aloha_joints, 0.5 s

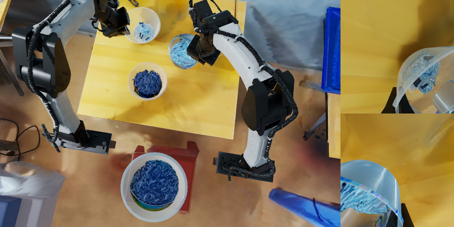R joints 33 122 103 -67 -3 54, 355 -71 75, 3 8 -100, -36 -93 -9, 5. L joints -6 116 90 -53 19 -33, 418 208 74, 15 -34 -93, 39 -84 37, 4. Camera 2 -9 849, 17 1 -98, 16 -99 2
[-0.112, 2.019, 1.574, -0.931, 0.332, -0.570, 0.04, 0.571, 2.135, 1.799, -1.168, -0.056, 0.944, 0.06]

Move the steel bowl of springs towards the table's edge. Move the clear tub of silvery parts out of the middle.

[-0.017, 1.878, 1.368, -0.910, 0.345, -0.470, 0.00, 0.566, 1.868, 1.414, -1.049, -0.056, 0.939, 0.00]
